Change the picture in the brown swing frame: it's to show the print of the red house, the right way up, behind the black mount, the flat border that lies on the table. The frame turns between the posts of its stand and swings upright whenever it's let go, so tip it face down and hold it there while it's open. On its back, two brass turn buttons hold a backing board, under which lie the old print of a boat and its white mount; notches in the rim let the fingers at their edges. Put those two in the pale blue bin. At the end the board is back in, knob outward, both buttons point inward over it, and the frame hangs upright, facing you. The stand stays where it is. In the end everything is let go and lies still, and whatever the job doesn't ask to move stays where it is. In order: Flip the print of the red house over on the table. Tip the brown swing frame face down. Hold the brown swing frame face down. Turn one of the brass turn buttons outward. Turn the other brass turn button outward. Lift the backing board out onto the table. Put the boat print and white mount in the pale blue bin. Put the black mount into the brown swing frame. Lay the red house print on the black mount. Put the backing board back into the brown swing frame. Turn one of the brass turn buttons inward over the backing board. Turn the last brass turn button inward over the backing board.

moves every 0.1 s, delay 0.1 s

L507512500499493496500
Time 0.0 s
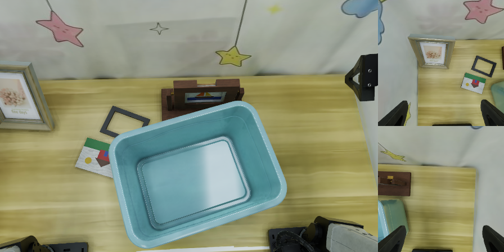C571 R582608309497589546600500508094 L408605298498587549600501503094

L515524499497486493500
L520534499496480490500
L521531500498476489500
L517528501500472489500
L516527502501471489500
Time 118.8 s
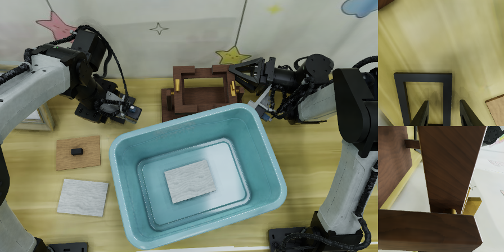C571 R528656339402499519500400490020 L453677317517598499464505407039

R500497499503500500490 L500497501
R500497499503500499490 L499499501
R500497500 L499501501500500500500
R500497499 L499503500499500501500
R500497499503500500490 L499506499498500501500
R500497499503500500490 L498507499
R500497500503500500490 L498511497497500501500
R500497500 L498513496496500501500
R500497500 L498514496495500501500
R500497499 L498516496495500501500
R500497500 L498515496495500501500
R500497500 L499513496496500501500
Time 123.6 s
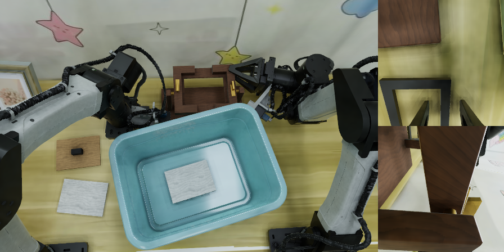C571 R528656339402499519500400490020 L468680307515599496497497400039

R500497500 L499463515506500488540
R500497500 L498470521508501481534
R500497499 L498478523508503476515
R500497499 L503486518507504480507
R500497500 L507491517508505480500
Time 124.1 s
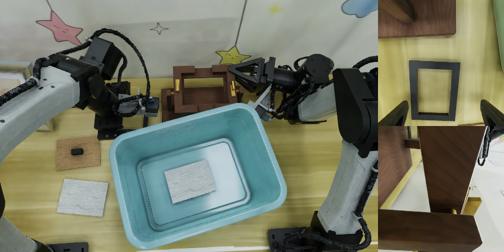C571 R528656339402499519500400490020 L464672313529596502502502400093

R500497499 L510493516508506480500
R500497500 L508494516508506479500
R500497499 L506495514508504483500
R500497500 L507500509505504488500
R500497499 L509503504503505491500
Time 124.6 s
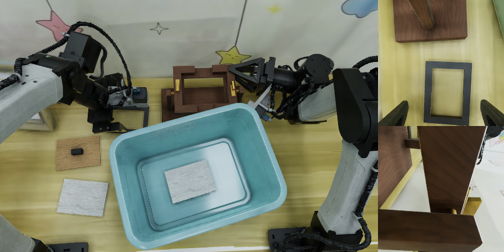C571 R528656339402499519500400490020 L464671317544590505500505400093

R500497500 L508506503502504493500
R500497500 L506509502501503494500
R500497500 L505513502500503495500
R500497499 L504513501500503495500
R500497499 L504511501500503496500
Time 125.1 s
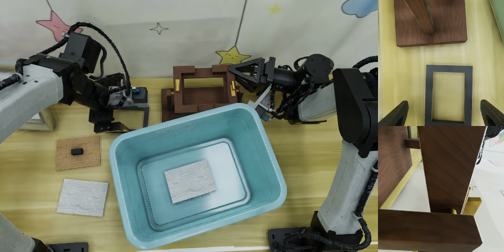C571 R528656339402499519500400490020 L465672317546589504499505400093

R500497499 L504507501501502496500
R500497500 L504506502501502496500
R500497500 L504506502501502496500
R500497500 L504506502501502495500
R500497499 L504506502501502496500
R500497500 L504506502501502496500
R500497500 L503506502501502496500
R500497499 L503506502501502496500
R500497499 L504506502501502496500
R500497500 L504506502501502496500
R500497499 L503506502501502496500
R500497500 L504506502501502496500
R500497499 L504506502501502496500
R500497499 L503506502501502496500
R500497500 L503506502501502496500
R500497500 L504506502501502496500
R500497499 L504506502501502496500
R500497500 L503506502501502496500
R500497499 L503506502501502496500
R500497499 L504506502501502496500
R500497499 L503506502501502496500
R500497499 L503506502501502496500
R500497499 L504506502501502496500
R500497500 L504506502501502496500
R500497500 L504508502501503496500
R500497500 L504509502501505496500
R500497500 L504512501501504496500
R500497499 L504513501500504496500
